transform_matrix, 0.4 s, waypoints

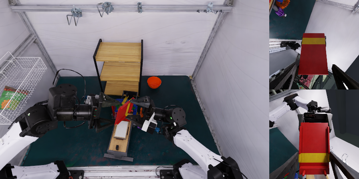R 190 -52 365, 4 96 26, 39 -26 88, 79. L 150 11 405, 21 -90 -37, 38 -27 88, 91. Camera -139 -67 873, 66 0 -75, -1 -100 0
right matrix: -0.919 0.392 0.038 0.190 -0.070 -0.257 0.964 -0.052 0.388 0.883 0.264 0.365; gripper: 0.079
left matrix: 0.900 0.381 0.213 0.150 0.330 -0.275 -0.903 0.011 -0.285 0.883 -0.373 0.405; gripper: 0.091

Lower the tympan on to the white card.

right matrix: -0.925 0.380 0.022 0.185 -0.084 -0.260 0.962 -0.053 0.371 0.888 0.273 0.370; gripper: 0.038
left matrix: 0.900 0.380 0.213 0.150 0.330 -0.274 -0.903 0.011 -0.285 0.884 -0.372 0.405; gripper: 0.092
